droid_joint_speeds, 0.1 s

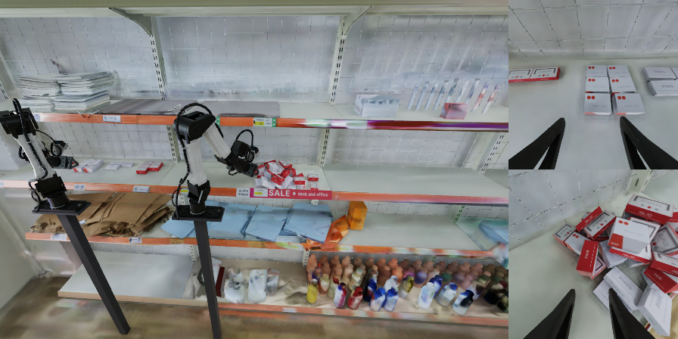R joints -36 88 27 23 0 1, 300 -527 63, 64 -46 -62, -59 -81 -1, 45. L joints 48 90 30 15 37 31, 305 498 68, 83 2 -56, 2 -100 -1, 73. Camera -758 -599 666, 87 6 -49, 7 -100 0

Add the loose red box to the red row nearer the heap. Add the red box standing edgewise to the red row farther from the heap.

[0.00, 0.00, 0.00, 0.00, 0.00, 0.00, 0.53, 0.01, 0.01, 0.00, 0.02, 0.01, 0.00, 0.21]
